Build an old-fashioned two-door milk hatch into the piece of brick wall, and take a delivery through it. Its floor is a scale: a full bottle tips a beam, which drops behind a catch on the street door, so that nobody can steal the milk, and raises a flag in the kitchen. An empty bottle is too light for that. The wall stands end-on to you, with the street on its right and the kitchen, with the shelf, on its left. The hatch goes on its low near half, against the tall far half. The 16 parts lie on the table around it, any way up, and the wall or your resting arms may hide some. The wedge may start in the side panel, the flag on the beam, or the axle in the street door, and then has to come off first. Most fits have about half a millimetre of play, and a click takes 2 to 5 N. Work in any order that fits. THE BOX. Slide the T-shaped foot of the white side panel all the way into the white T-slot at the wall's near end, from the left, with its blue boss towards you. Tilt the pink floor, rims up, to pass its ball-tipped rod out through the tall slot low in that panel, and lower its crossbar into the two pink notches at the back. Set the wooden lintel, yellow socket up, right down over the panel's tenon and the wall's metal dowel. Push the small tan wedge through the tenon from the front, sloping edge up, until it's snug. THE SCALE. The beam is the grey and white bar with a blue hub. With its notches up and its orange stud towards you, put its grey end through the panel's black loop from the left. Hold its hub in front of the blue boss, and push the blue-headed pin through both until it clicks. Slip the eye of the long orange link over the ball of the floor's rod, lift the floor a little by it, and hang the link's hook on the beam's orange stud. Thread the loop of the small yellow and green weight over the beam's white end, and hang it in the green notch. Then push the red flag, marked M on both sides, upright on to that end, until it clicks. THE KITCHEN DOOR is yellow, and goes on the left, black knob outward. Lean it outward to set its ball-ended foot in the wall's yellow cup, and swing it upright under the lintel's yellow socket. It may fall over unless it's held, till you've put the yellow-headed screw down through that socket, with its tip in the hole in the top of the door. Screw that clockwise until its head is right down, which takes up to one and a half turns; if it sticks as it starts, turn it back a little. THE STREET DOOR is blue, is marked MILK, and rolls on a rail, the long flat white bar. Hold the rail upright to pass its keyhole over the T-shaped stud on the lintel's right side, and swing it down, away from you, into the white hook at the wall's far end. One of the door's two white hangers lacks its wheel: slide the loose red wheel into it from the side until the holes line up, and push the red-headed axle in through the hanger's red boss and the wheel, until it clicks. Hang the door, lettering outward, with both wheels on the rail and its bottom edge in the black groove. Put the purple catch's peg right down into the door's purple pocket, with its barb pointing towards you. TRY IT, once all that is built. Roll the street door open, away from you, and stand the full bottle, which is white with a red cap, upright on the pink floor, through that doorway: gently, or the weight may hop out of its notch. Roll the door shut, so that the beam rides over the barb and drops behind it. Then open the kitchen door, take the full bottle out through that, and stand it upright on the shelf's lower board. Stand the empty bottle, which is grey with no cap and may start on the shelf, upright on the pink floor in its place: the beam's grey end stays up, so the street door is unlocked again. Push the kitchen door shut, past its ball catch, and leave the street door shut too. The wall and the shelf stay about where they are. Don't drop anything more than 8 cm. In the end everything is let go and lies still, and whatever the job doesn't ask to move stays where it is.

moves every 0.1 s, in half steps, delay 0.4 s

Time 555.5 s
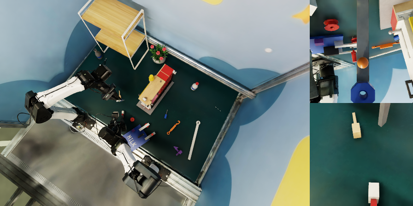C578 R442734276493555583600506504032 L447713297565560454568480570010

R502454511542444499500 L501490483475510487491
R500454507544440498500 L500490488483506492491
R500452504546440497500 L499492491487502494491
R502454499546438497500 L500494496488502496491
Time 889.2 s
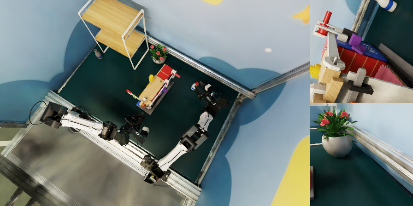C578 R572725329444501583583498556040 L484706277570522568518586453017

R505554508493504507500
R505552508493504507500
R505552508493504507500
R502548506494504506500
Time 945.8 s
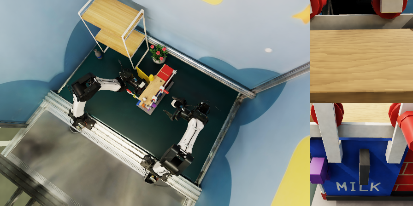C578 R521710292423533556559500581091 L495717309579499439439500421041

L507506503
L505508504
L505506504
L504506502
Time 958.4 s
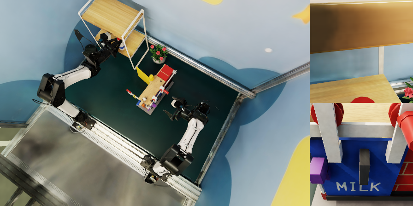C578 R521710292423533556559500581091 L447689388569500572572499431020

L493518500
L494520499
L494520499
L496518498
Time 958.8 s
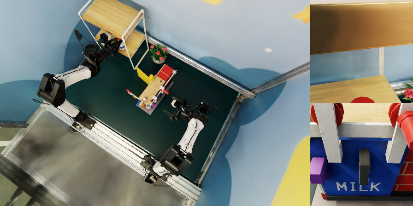C578 R521710292423533556559500581091 L447688388569499572572500431020

L497514499
L497514499
L497512499
L498512501
L498512501
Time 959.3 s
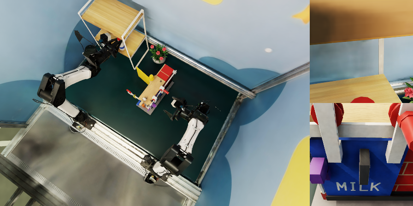C578 R521710292423533556559500581091 L447689388569499572572500431020

L498512501
L498512501
L498512501
L498512501
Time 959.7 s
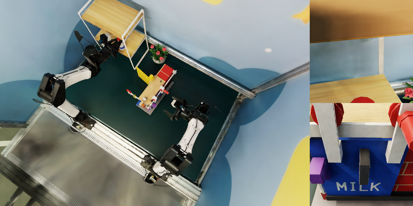C578 R521710292423533556559500581091 L447689388569499572572500431020

L498510501
L498510501
L498510501
L498510501
L498510501
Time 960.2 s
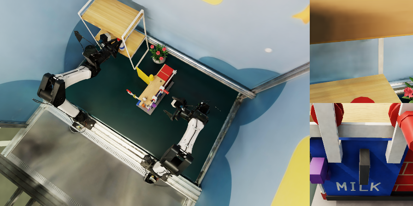C578 R521710292423533556559500581091 L447689388570499572572500430020

L500510500
L500510500
L500508500
L502508499496500500508
L505508497
L505508497496500500516
L503506498496500500515
L503504498497500499510
L505490497
L505482497505502497500
L505482497505502497500
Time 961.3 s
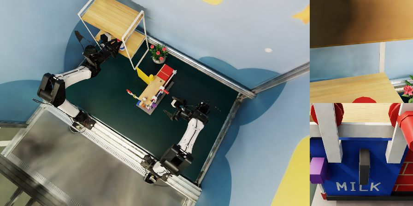C578 R521710292423533556559500581091 L447690388570500572572499430025

L505482497505502497500
L505482497505502497500
L503482498505500497500
L502484499505500497500
L502484499
L502488499
L502490499
L502492499
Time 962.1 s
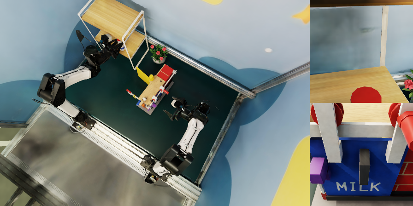C578 R521710292423533556559500581091 L447692388569503572572499431035

L502494499
L502494499
L502494499
L502494499
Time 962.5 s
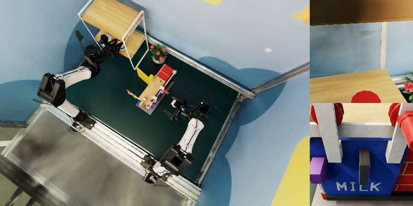C578 R521710292423533556559500581091 L447691388569502572572499431035

L502494499
L500494500
L500494500
L498494501
L498496501
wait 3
L485498488
L472496475502502499500
L454500453
L441510438
L449518449
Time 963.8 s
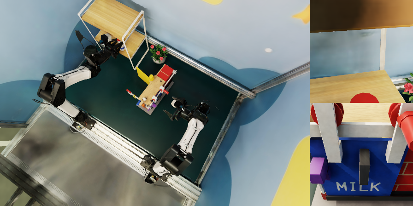C578 R521710292423533556559500581091 L447691387569501572572499431035

L444532467
L437550479496500505500
L431566485493500507500
L430568487491498508500
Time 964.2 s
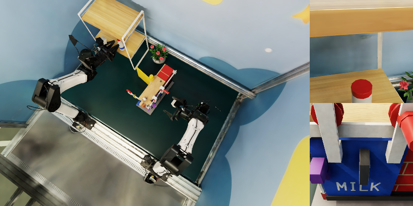C578 R521710292423533556559500581091 L441688380569499572572500431035

L433562488493500507500
L433562491494500506500
L430568490494498509500
L431570492494498509500
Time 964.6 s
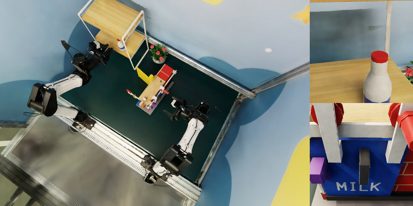C578 R521710292423533556559500581091 L432692378568500574574499432035

L433570491494498509500
L433572491494500509500
L433578491492500510500
L434584492490500511500
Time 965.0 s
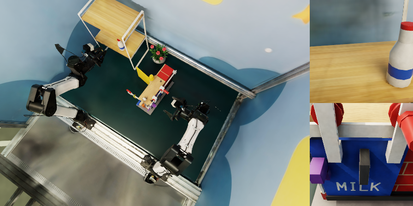C578 R521710292423533556559500581091 L420699378565503576576499435035

L434592492486498511500
L435592491485498510500
L439588489484498508500
L455576488487500506500
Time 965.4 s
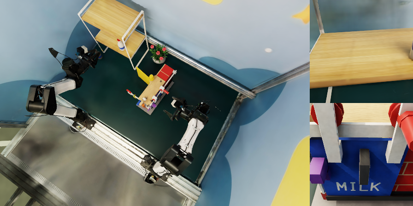C578 R521710292423533556559500581091 L406705378561506579579501439035

L464570488486500504500
L470564486488500503500
L470562486488500503500
L473560487488500503500
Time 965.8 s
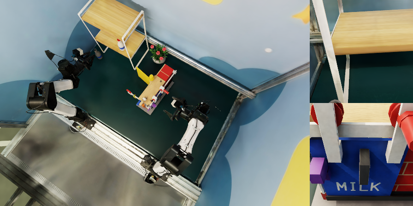C578 R521710292423533556559500581091 L395714379557511582582501443035

L480556487487500501500
L484554486487500501500
L484552486487500501500
L484554486487500501500
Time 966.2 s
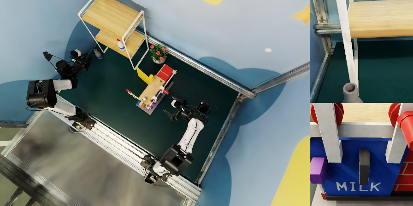C578 R521710292423533556559500581091 L389718379554513583583501445035

L483554485487500501500
L486554485487500501500
L490550485488502500500
L496546483488502500500
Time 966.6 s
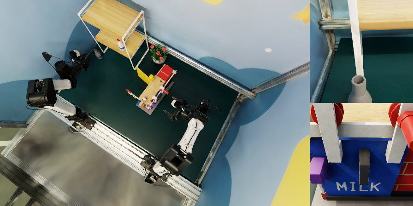C578 R521710292423533556559500581091 L386720380553514583584501446035

L499544484488502500500
L499542484488502500500
L499540484488502500500
L499540484487502499500
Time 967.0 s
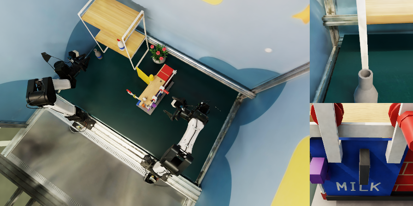C578 R521710292423533556559500581091 L384722380552516584585501447035

L500536486490502499500
L500526493492502498500
L500514496
L502502499
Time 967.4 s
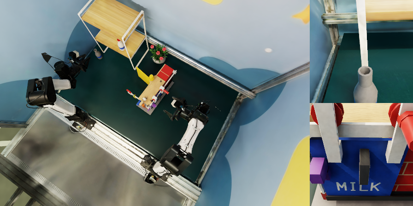C578 R521710292423533556559500581091 L384723379552517584585501447035

hold
hold
L508488516510498496500
L516476533520498494500
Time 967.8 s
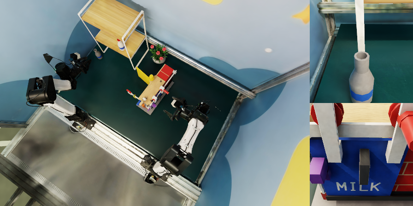C578 R521710292423533556559500581091 L384727378553520582584498446035

L525482550522496491500
L534482564526496488500
L530482566523496488507
L525484558521496489507
L518482548517494489500
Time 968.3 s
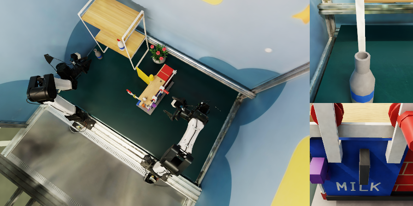C578 R521710292423533556559500581091 L385728379553518583584498446035

L516482540512496492500
L516484533508496495500
L514488529505498497500
L513492525
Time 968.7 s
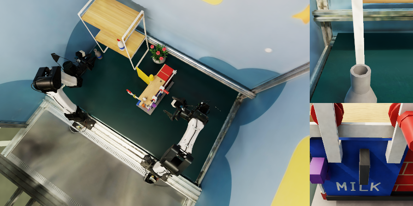C578 R521710292423533556559500581091 L390731386555511583584498445041

L512496523
L512496523
L515496524
L514498522
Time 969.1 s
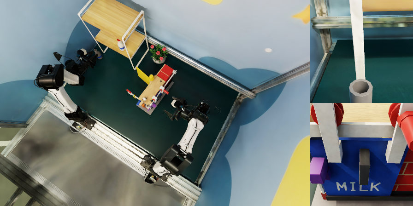C578 R521710292423533556559500581091 L392731391555507583583500445041

L511500517
L506504513
L503504512
L505502511
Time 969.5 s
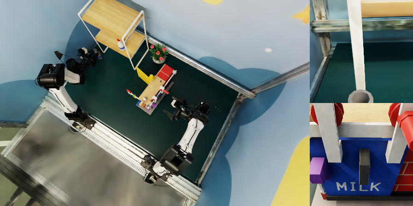C578 R521710292423533556559500581091 L394730393555506583583501445041

L505502511
L504502510
L502502506
hold
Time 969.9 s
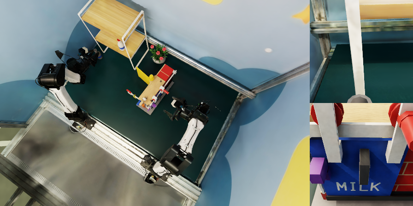C578 R521710292423533556559500581091 L394730394555506583583501445041

hold
hold
hold
L499498498502500499480
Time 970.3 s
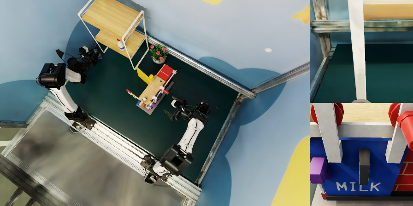C578 R521710292423533556559500581091 L395730395554506584584499446041

L497498499502500499480
L497498499503500501467
L497496499503500501478
L496496500503500501480
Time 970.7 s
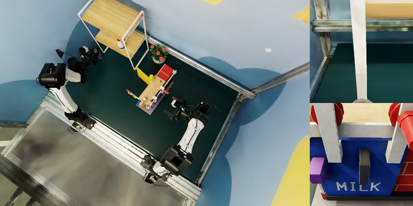C578 R521710292423533556559500581091 L395730395554506584584498446037

L496496500503500501480
L496496500503500501480
L496496500
L497496499
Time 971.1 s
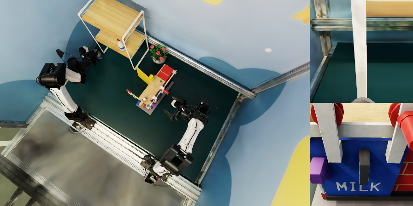C578 R521710292423533556559500581091 L395731395554506584584498446020

L500496500
L500496500
L500496500
L500496500
hold
L500496500
hold
L509474487498508501490
L517452475496514500490
L538448455497524499490
L556448439503532501490
L566472432501536502490
L576494426497540502490
L578492422497542502490
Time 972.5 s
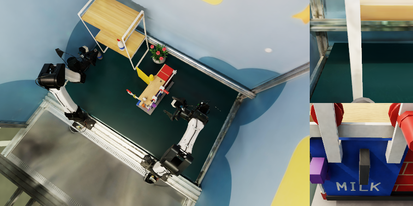C578 R521710292423533556559500581091 L396728394557506582582498443020

L576486421499542503490
L573482421499542503490
L574486420499542503490
L568490424499538503490
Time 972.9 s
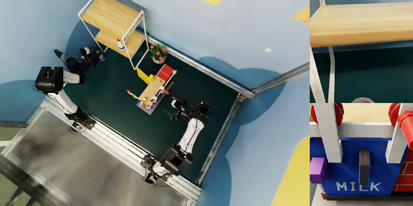C578 R521710292423533556559500581091 L404723386569505572572498431020

L568492424497538502490
L567492422497540502490
L563492427497536502490
L563492424499538503490
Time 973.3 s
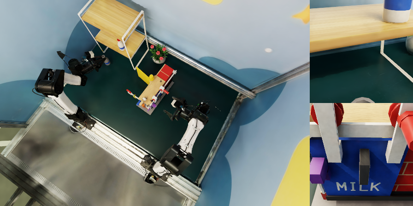C578 R521710292423533556559500581091 L415721376582505557557499418020

L566494420498538504490
L559494425498536504490
L562492423497538502490
L562492423497538502490
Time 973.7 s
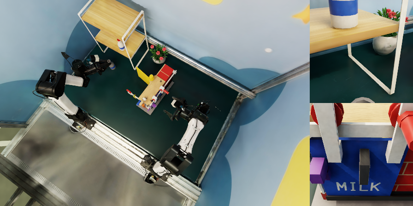C578 R521710292423533556559500581091 L426720367591505541541498409020

L558492428497536502490
L558488428499536503490
L559484429501538502490
L558480435503536501490
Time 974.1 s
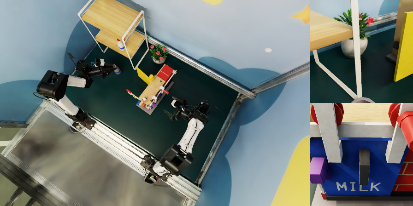C578 R521710292423533556559500581091 L436720357597505524524498403020

L561482433501538502490
L561486433501540502490
L552490441498536501490
L554496440497540502490
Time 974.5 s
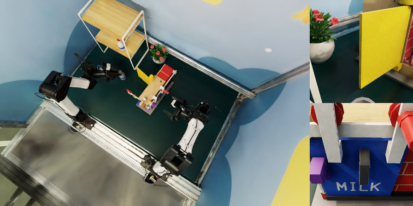C578 R521710292423533556559500581091 L445720348600506508508497400020

L557506437493544504490
L547512447493538507490
L548512446493538507490
L543512449493538507490
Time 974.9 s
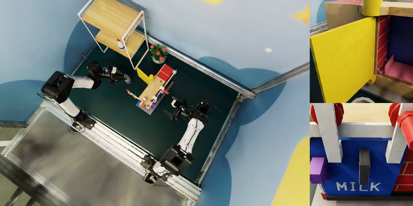C578 R521710292423533556559500581091 L456716338599505486486500401020

L544512453493536507490
L539512456493532507490
L530512465493526507490
L526510470494522506490
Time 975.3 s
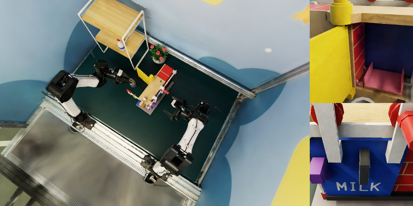C578 R521710292423533556559500581091 L465716331595505468468501405020

L522510474493518504490
L517508475493516504490
L509508480493512504490
L510504482496512505490
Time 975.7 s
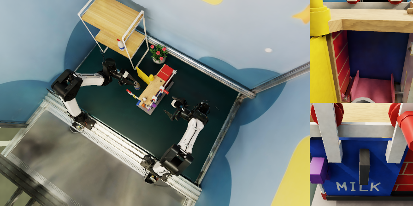C578 R521710292423533556559500581091 L472716327589506455454501411020

L511502484498512504490
L515502483498512504490
L514506481495512503490
L508510483493510504490
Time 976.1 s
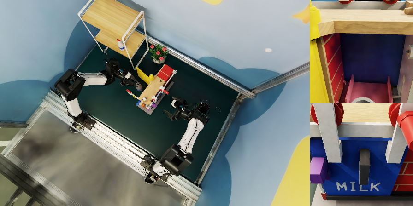C578 R521710292423533556559500581091 L475716325586505450450500414020

L505508485494508506490
L501504487494506506490
L500500488495506503490
L499502487495506503490
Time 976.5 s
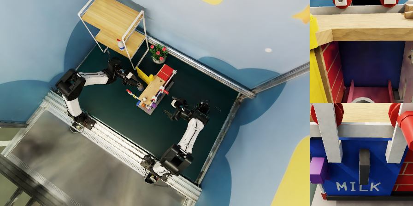C578 R521710292423533556559500581091 L477715324584505447447503416020

L499502487495506503490
L500502488495504503490
L500502493495502503490
hold
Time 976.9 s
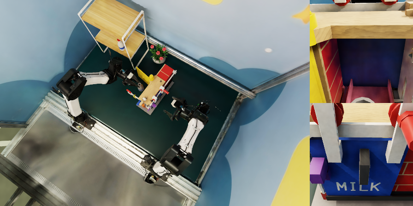C578 R521710292423533556559500581091 L478716324584506446446502416020

hold
hold
hold
L518500487498502501490
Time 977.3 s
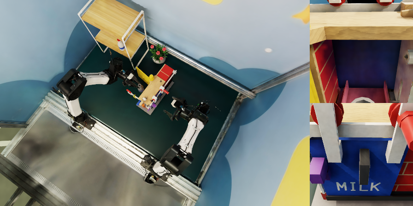C578 R521710292423533556559500581091 L478716323583506444444501417020

L538500474500504500490
L552498467
L559498470503502498490
L555494479505496497490
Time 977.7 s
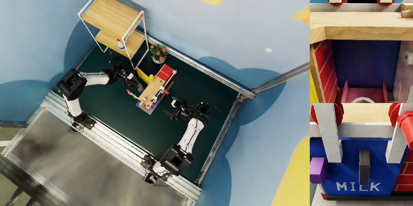C578 R521710292423533556559500581091 L478716322583505444444499417020

L549494488505494497490
L538496497505492497490
L535498499505492497490
L531498500505492497490
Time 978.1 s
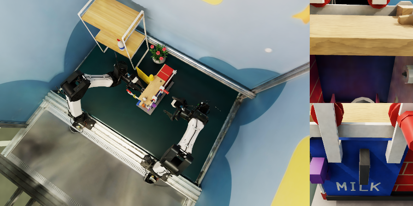C578 R521710292423533556559500581091 L485717315579506439439497421020

L529498498504494495490
L527496497504494495490
L523496502504494495490
L520498502504494495490
